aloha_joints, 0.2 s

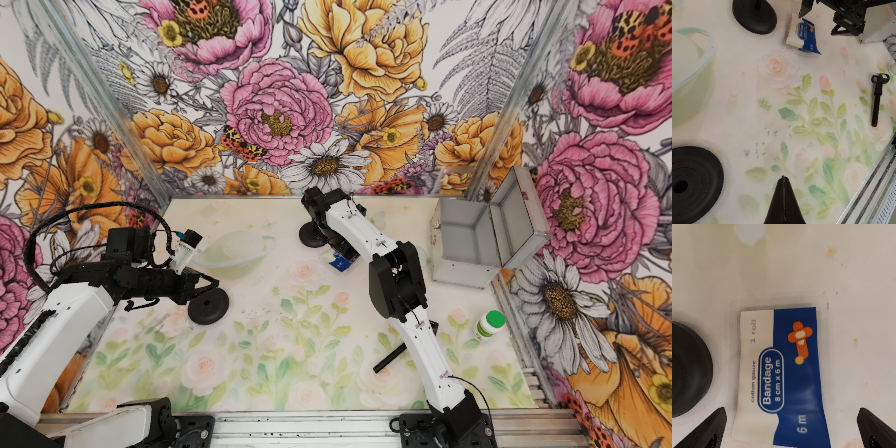R joints 32 144 136 -78 19 74, 455 -90 78, 23 -24 -94, -69 -72 2, 96. L joints 5 71 56 -53 40 23, 269 221 192, 36 -62 -70, -53 -75 39, 0. Camera -68 -61 797, 65 -1 -76, -1 -100 0
[0.095, 1.231, 0.983, -0.930, 0.698, 0.401, 0.00, 0.556, 2.511, 2.366, -1.361, 0.326, 1.289, 0.99]

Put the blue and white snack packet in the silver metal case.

[0.095, 1.231, 0.983, -0.930, 0.698, 0.401, 0.00, 0.556, 2.545, 2.300, -1.231, 0.403, 1.283, 1.00]
